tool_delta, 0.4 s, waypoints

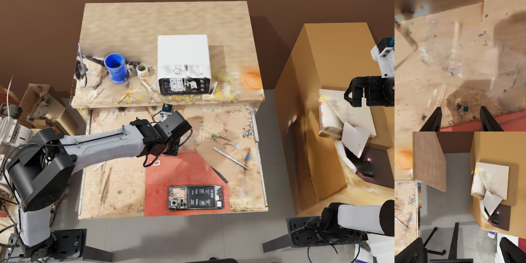R 435 587 391, -2 90 44, 100 0 4, 95. L -73 858 378, 6 91 42, 99 1 -16, 48. Camera 885, 3 90 44, 100 -3 0

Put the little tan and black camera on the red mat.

R500500500 L493500515501500498501
